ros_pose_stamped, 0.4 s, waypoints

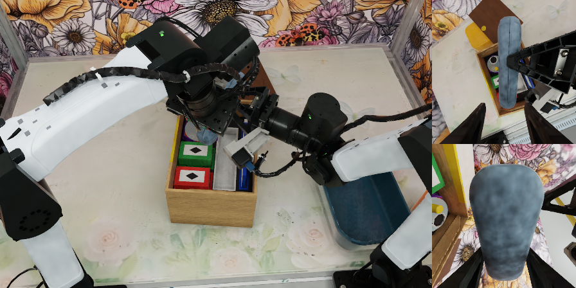R 312 -17 240, 52 85 10, -32 8 94, 63. L 248 31 277, 48 -12 -87, -48 -86 -15, 59. Camera -240 47 813, 61 -4 -79, -6 -100 0
right_pose: {position: {x: 0.3116, y: -0.0169, z: 0.2396}, orientation: {x: 0.076, y: 0.665, z: 0.674, w: 0.311}}
right_gripper: {position: 0.0635}
left_pose: {position: {x: 0.2475, y: 0.0312, z: 0.2775}, orientation: {x: -0.931, y: 0.263, z: -0.253, w: 0.009}}
left_gripper: {position: 0.0586}

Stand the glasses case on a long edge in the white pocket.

right_pose: {position: {x: 0.3111, y: -0.0172, z: 0.2415}, orientation: {x: 0.075, y: 0.664, z: 0.676, w: 0.312}}
right_gripper: {position: 0.0229}
left_pose: {position: {x: 0.2600, y: 0.0209, z: 0.2549}, orientation: {x: -0.930, y: 0.263, z: -0.258, w: 0.023}}
left_gripper: {position: 0.0585}
